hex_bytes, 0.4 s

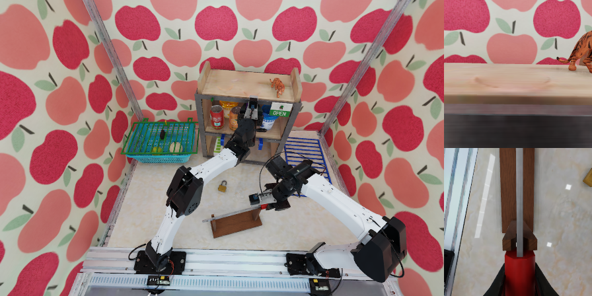R 182 721 277, -30 95 -6, -24 -2 97, 27. L 126 488 627, 15 -24 96, 99 0 -15, 46. Camera 867, 0 78 62, 100 0 0

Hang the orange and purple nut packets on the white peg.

7EB7FE8358047E9803FFF7B17FF7F88068107F8FC7
